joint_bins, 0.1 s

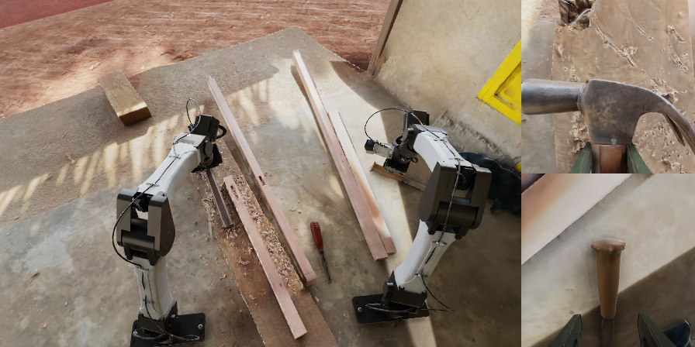R joints -18 115 90 -47 -1 -75, 433 -443 93, 30 -9 -95, 80 -52 30, 49. L joints -18 118 101 -49 -15 -33, 479 198 136, 45 13 -88, 30 -95 1, 27. Camera -95 42 892, 56 -3 -83, -9 -100 -3

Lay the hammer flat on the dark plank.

128 132 127 132 129 128 122 128 129 128 127 128 127 48
